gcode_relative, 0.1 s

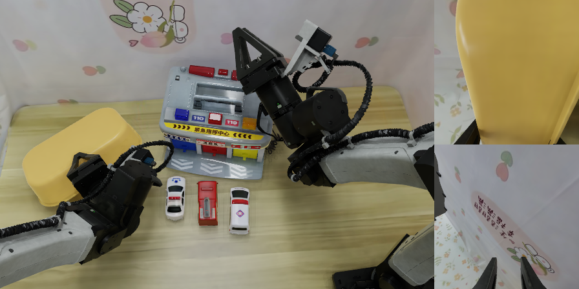R 377 -78 326, 81 40 43, 58 -45 -68, 26. L 297 241 91, 81 45 -37, -30 -22 -93, 58. Camera -47 25 752, 48 -7 -88, -14 -99 0

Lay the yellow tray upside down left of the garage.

T1 G91 G1 X0.0 Y0.0 Z0.0 A0.0 B0.0 C0.0 S25.8
T2 G91 G1 X-1.5 Y0.0 Z-1.0 A0.1 B0.3 C0.2 S89.8
